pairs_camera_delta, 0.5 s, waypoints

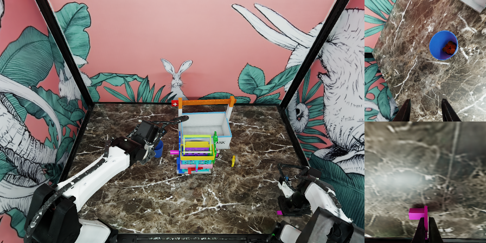R 413 363 824, -1 65 76, 100 0 1, 3. L -165 106 840, -14 6 99, 63 77 5, 38. Camera 887, 1 -64 -76

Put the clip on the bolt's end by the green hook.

R: position x=-2 y=-21 z=-17 rotation rx=+0.2 ry=-0.8 rz=-1.0 grip=-3 | L: position x=+0 y=+0 z=+0 grip=+1
